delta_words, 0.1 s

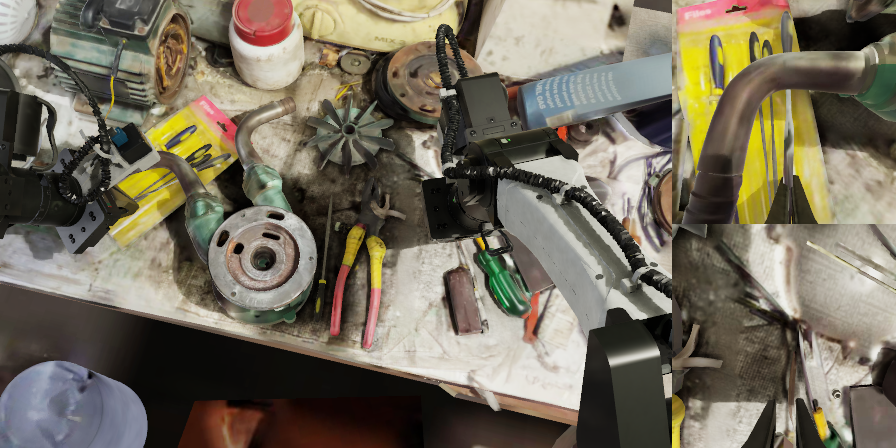R 142 771 320, -4 98 22, 99 0 15, 14. L -249 777 337, 48 83 28, 54 -2 -84, 2. Camera 806, 0 93 38, 100 0 0

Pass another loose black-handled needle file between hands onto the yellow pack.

R right 0 close 1 L left 2 down 2 away 2 tipleft 1 close 2
